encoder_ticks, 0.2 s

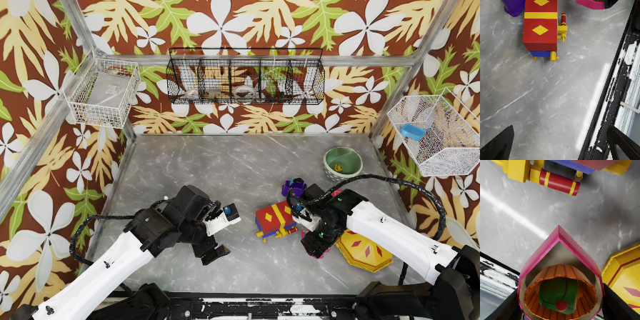R joints 35 77 58 -71 0 -5, 171 -179 111, -1 0 -100, 64 -77 0, 71. L joints -39 57 58 -59 16 24, 158 115 206, 21 -53 -82, -93 -38 0, 92. Camera -117 59 888, 63 0 -78, 0 -100 0
2442,2922,2703,1245,2048,1991,71,1601,2692,2707,1374,2233,2319,92

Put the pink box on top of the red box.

2457,3034,2882,1164,2052,1698,64,1600,2693,2687,1376,2234,2316,92
